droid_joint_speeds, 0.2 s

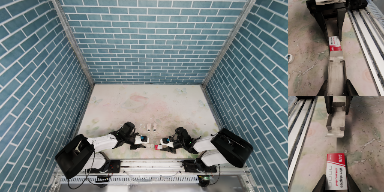R joints 37 82 6 29 -42 -35, 117 -72 14, -1 84 -54, 100 0 -2, 31. L joints -41 74 19 4 41 43, 124 49 52, -8 -80 -59, -99 13 -5, 28. Camera -133 65 884, 63 -1 -77, -1 -100 1

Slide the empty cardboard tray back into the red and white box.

[0.00, 0.00, 0.00, 0.00, 0.00, 0.00, 0.68, -0.11, 0.07, 0.11, -0.08, -0.10, -0.04, 0.70]
